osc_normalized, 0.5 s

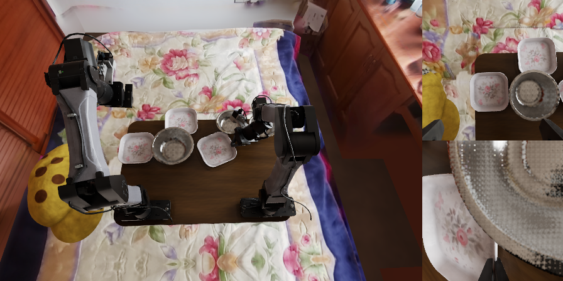R 265 -122 26, -3 57 -82, 33 -77 -54, 2. L 272 270 319, 48 -1 -88, -2 -100 0, 92. Camera -195 -5 890, 48 -2 -87, -3 -100 1

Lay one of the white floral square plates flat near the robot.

[-0.128, 0.003, 0.045, 0.003, 0.001, -0.008, 1.00, 0.000, 0.000, 0.000, 0.000, 0.000, 0.000, -1.00]
